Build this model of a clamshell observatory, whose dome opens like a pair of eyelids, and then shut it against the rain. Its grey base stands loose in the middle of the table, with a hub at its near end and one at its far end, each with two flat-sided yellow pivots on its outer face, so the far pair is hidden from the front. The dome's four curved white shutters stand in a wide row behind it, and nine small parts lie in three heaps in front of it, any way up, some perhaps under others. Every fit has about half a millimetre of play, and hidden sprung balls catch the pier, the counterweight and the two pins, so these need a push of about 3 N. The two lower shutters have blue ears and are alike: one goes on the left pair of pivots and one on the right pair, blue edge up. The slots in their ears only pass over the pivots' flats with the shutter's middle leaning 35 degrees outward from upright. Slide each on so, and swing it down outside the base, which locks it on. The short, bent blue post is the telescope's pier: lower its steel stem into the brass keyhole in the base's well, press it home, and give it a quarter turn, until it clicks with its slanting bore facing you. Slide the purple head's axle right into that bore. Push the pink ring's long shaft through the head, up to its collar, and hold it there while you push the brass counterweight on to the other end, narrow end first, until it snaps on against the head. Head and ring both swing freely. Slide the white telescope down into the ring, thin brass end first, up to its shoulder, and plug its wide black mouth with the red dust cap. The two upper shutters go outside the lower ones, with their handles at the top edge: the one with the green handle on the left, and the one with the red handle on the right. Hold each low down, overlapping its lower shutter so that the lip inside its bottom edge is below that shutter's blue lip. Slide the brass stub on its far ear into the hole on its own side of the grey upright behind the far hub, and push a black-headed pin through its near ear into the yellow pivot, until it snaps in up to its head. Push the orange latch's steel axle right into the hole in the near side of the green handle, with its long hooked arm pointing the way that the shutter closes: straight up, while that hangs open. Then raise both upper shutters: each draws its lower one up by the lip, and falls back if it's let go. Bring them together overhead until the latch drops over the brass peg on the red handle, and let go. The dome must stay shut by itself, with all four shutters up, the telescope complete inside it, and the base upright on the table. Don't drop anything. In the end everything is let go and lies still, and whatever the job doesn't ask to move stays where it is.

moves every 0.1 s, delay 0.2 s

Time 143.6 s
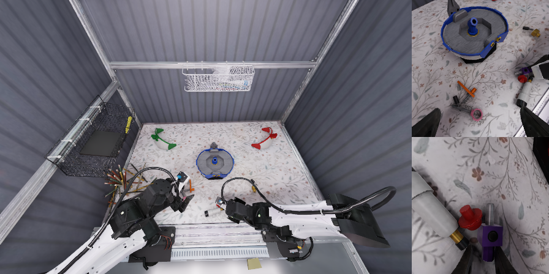C551 R527697296460580544543474587026 L478655302551564558576498435089

R503500505502502499500 L501498501
R503500505502502499500 L501498501
R503500505503502499500 L501498501
R503500505502502499500 L501499501
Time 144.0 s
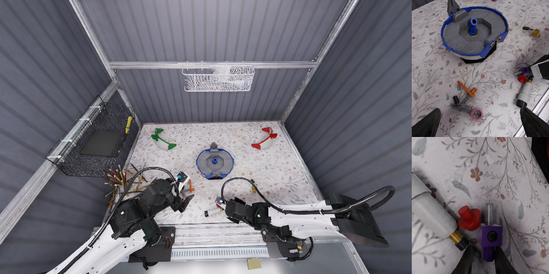C551 R527697296460580544545475586026 L478655302551564558576498435089

R503500505502502499500
R503500505502502499500
R503500505502502499500
R503500505502502499500
R503500504502502499500
R502500504
R502500502
R501500502
R501500502
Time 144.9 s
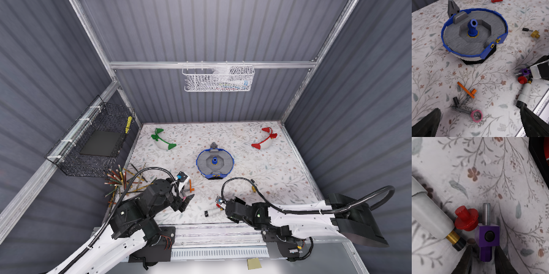C551 R527697297461580546545473585026 L478655302552563558576499435089

R501500502
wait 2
R501500501501500500480
R501500501501500500480
R501500500501500500491
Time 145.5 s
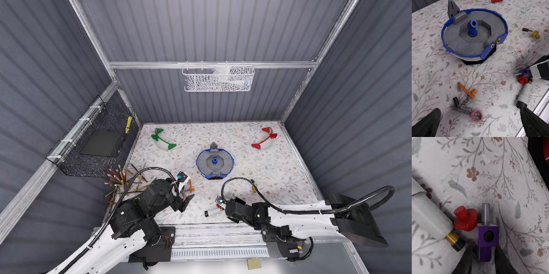C551 R527697297461580546545473585020 L478655302552563558576499435089

R501500500500500500493
R501500501500500500493
R501500501500500500493
hold
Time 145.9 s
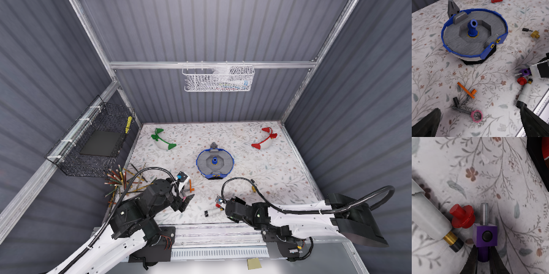C551 R527697297462580546546473585014 L478655302552563558576499435089

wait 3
R501490502
R502479504
R502469507499502502490
R500463508498503503490
R500466508493506505490
R501470507489509505490
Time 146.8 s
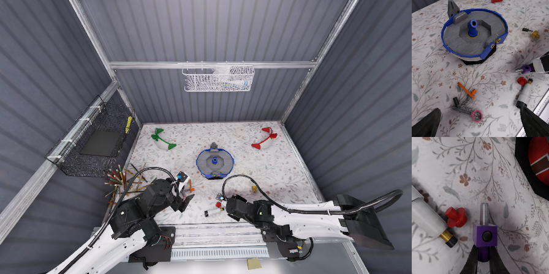C551 R527691299462579548548473584014 L478655302552563558576499435089

R500473507486513507490
R498473506484515510490
R496475507483516512490
R496476507482517512490
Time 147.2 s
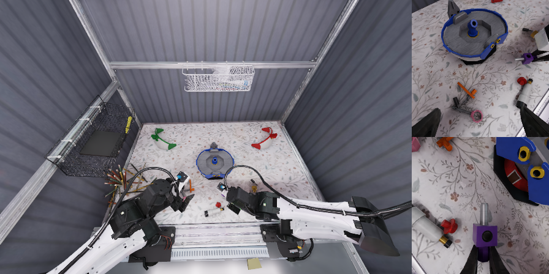C551 R527681303462580547556480580014 L478655302552563558576499435089

R495477507482517513490
R493478506481517513490
R493481507481517513490
R492483507481517513490
